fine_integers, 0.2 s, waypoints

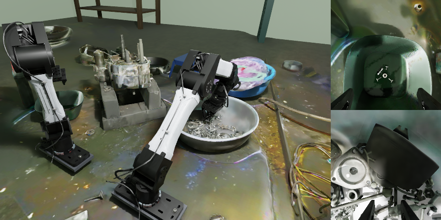R 479 -170 52, 4 33 -94, 99 -16 -1, 35. L 172 466 176, 34 44 -83, 80 -59 1, 88. Camera -295 -432 565, 73 45 -52, 53 -85 0
47938,-17047,5173,-21991,-18767,-3658,3547,17226,46557,17552,-24837,-12565,-7624,8757

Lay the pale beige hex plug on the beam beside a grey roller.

47950,-16767,4503,-23085,-17587,-3838,2946,17245,46568,17566,-24835,-12576,-7636,8718
